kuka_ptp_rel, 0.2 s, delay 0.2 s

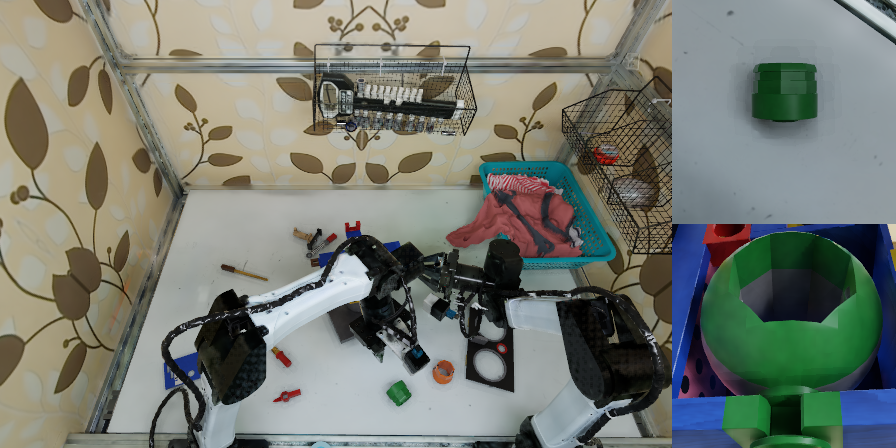R joints 8 97 38 45 -62 -95, 353 -102 161, 32 94 -10, 16 5 99, 16. L joints -54 111 101 -81 21 91, 167 -32 148, -28 -20 -94, -56 83 -1, 39. Camera -120 54 893, 63 2 -78, 1 -100 -2

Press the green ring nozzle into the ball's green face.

R: GRIP(13.3)
L: PTP_REL {A1 0.99, A2 -1.62, A3 -7.52, A4 8.20, A5 4.32, A6 1.43}
L: GRIP(66.5)
